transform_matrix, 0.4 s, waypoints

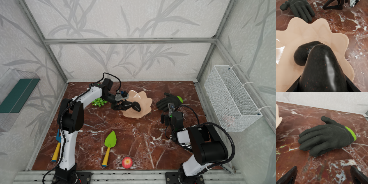R 380 -272 65, 89 -1 -45, 5 -99 13, 94. L 418 31 102, -9 -78 -62, -99 10 2, 59. Camera -123 -59 886, 64 0 -76, 0 -100 -1
right matrix: 0.444 0.054 0.894 0.380 0.144 -0.990 -0.011 -0.272 0.884 0.133 -0.447 0.065; gripper: 0.094
left matrix: -0.049 -0.995 -0.089 0.418 -0.616 0.101 -0.781 0.031 0.786 0.017 -0.618 0.102; gripper: 0.059

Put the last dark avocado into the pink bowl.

right matrix: 0.443 0.054 0.895 0.380 0.143 -0.990 -0.012 -0.272 0.885 0.133 -0.446 0.065
left matrix: -0.048 -0.995 -0.093 0.426 -0.623 0.102 -0.776 0.021 0.781 0.021 -0.624 0.081; gripper: 0.038
